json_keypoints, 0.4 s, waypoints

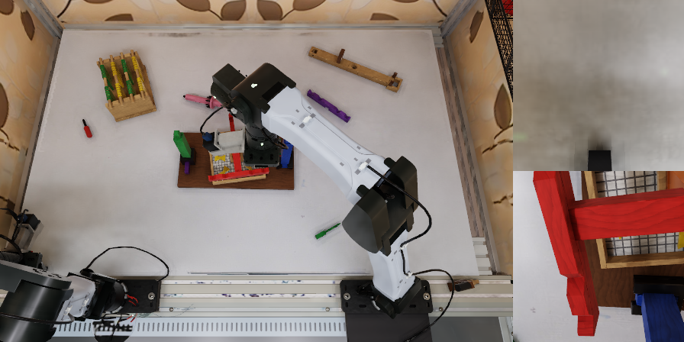R 277 -29 157, -6 -2 -100, 100 -2 -6, 21. L 53 481 32, 0 0 -100, -4 -100 0, 24. Camera 7 -18 856, 33 0 -94, 0 -100 0
{"right": {"points": [284.9, -26.2, 276.3, 257.1, -28.4, 157.9, 297.7, -29.2, 155.3]}, "left": {"points": [53.9, 481.5, 152.3, 52.5, 459.0, 32.4, 54.3, 503.3, 32.3]}}

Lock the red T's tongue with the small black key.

{"right": {"points": [284.9, -26.2, 276.4, 256.8, -28.4, 157.9, 297.8, -29.1, 155.3]}, "left": {"points": [54.0, 480.2, 135.9, 52.9, 458.3, 15.8, 54.6, 502.6, 15.9]}}
